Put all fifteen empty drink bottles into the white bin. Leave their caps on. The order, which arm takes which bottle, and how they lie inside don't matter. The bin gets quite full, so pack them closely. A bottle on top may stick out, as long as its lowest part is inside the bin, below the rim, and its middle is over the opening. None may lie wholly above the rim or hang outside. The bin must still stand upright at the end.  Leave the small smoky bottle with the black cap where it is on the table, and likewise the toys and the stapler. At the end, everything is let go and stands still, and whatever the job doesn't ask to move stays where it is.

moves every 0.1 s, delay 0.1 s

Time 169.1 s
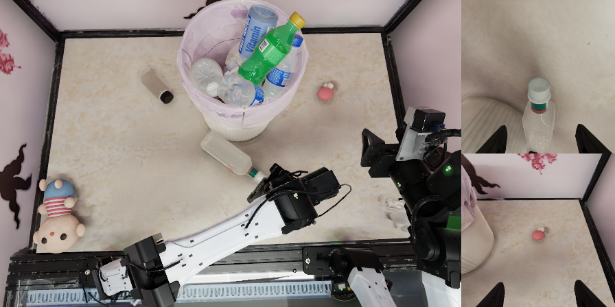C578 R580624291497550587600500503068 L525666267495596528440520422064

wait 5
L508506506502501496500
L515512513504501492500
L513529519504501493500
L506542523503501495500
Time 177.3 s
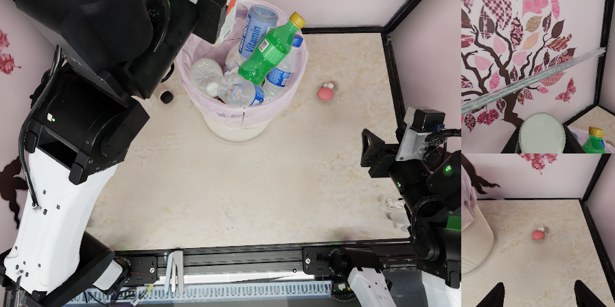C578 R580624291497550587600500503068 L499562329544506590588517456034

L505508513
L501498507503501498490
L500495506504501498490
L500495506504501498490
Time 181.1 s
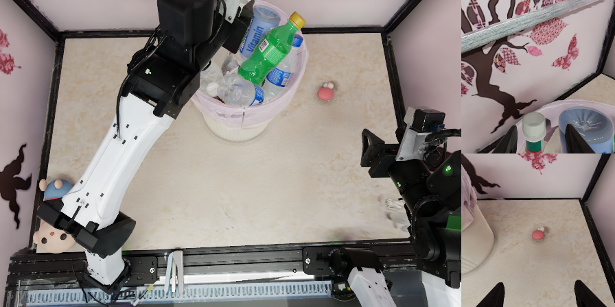C578 R580624291497550587600500503068 L506599347544529585585517450045

L486468454491502497500
L475459430487502497500
L467453412484502497500
L462461403481502498500
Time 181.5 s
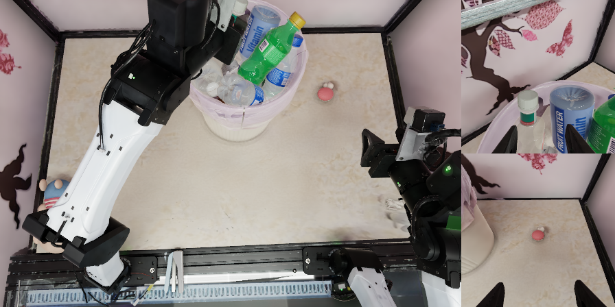C578 R580624291497550587600500503068 L501594334545540580585509448045

L460480403478502501500
L469492428484501502500
L479497451491501502500
L489503474495501502500
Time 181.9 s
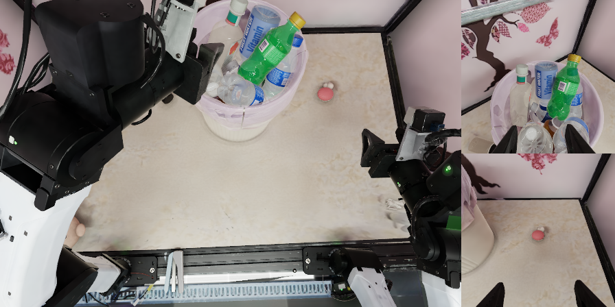C578 R580624291497550587600500503068 L491583310548547574584500446045

L495506486496501502500
L497503491
L497501492
L498500493
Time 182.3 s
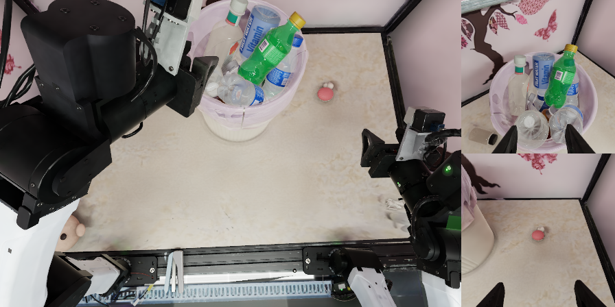C578 R580624291497550587600500503068 L491585308547550572584500446045

L498498494
L498498494
L498498495
L498497495
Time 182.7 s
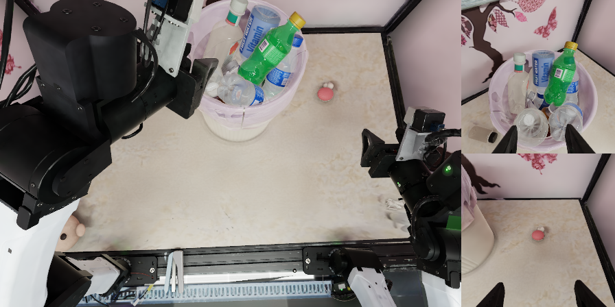C578 R580624291497550587600500503068 L491585307547551572584499445045

L498496497
L499497498
hold
hold
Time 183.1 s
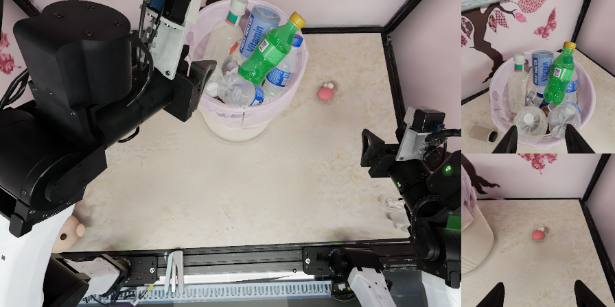C578 R580624291497550587600500503068 L490584306547551572584499445045

hold
L492497504503499499500
L484494507505497498500
L461496509506493497507
L441495512508488497507
L427501508507485498509
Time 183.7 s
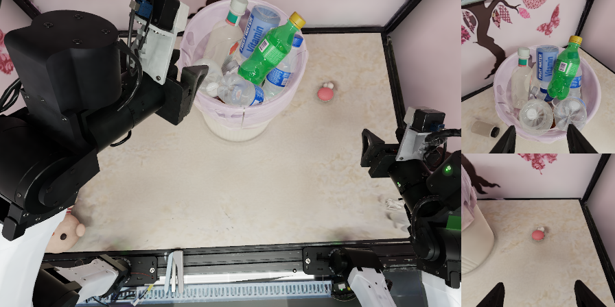C578 R580624291497550587600500503068 L480588306543551574587499451052

L426504504508485498505
L430513498507485499508
L432520495506485500506
L435525491506486500508
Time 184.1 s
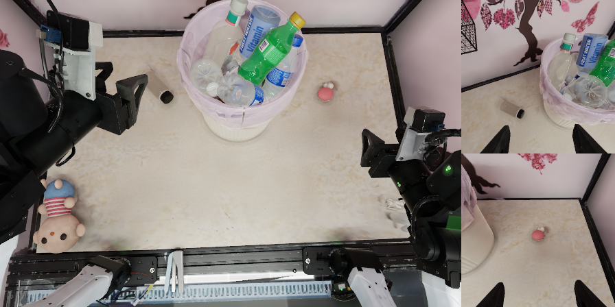C578 R580624291497550587600500503068 L455594303528550582595499468062

L437527488506486500506
L440532484506485500508
L444534481506486501506
L449539479505486501508
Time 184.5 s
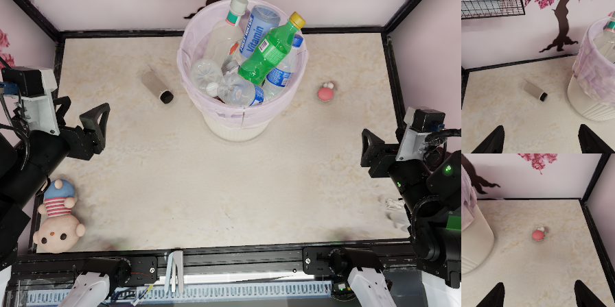C578 R580624291497550587600500503068 L433608294512550586599499486072

L451542478504486501506
L463538482502488501505
L472533485499490501500
L485516495500495501500
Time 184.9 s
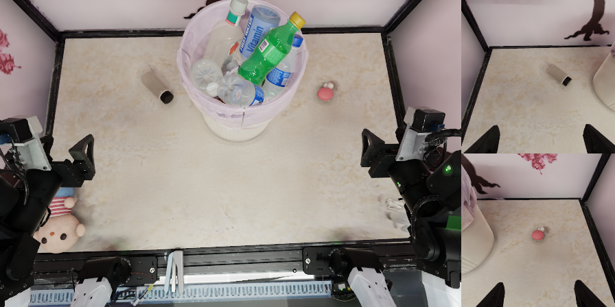C578 R580624291497550587600500503068 L421622285500551586600499500079

L490506501501497501500
L494499505
L496498505
L496499505
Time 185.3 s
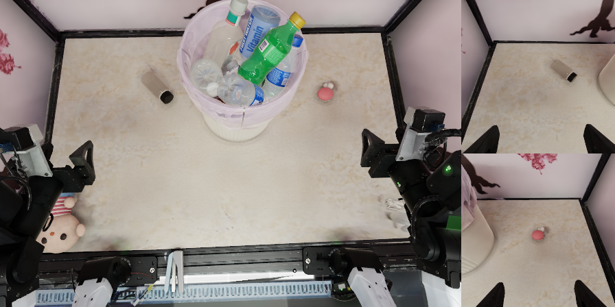C578 R580624291497550587600500503068 L419625284498551586600499503079

L496499505
L496500504
L497501503
L499501502
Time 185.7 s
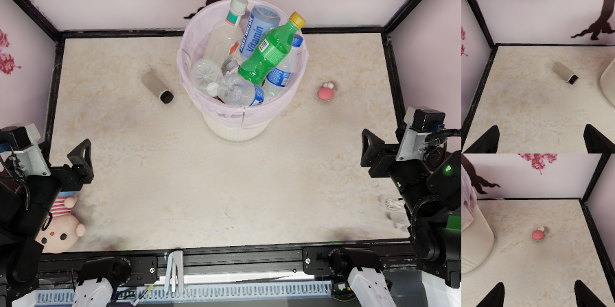C578 R580624291497550587600500503068 L418624284497549587600500504079

hold
hold
hold
hold
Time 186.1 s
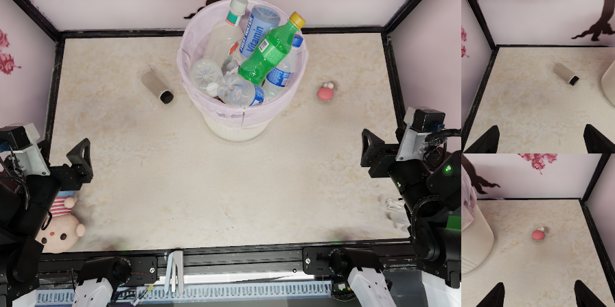C578 R580624291497550587600500503068 L418624284496549587600500504079

hold
hold
hold
hold
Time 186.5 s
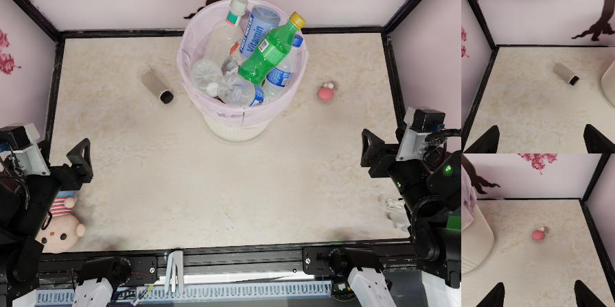C578 R580624291497550587600500503068 L418624285496549587600500504079

hold
hold
hold
hold
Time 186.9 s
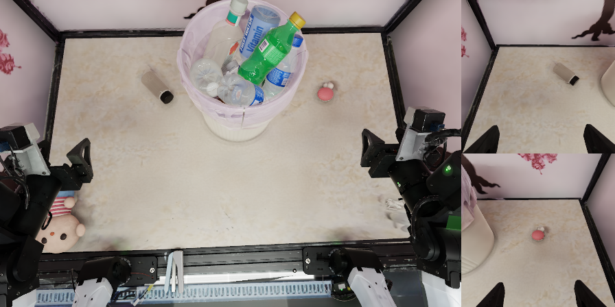C578 R580624291497550587600500503068 L418624285496549587600500504079

hold
hold
hold
hold
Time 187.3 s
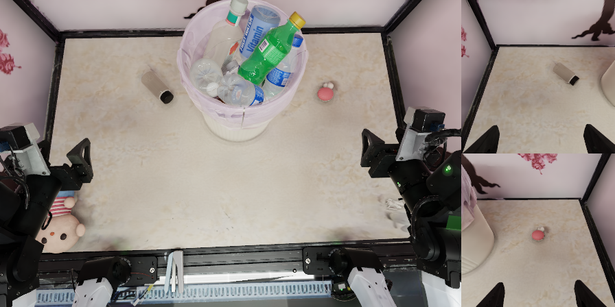C578 R580624291497550587600500503068 L418624285496549587600500504079

done
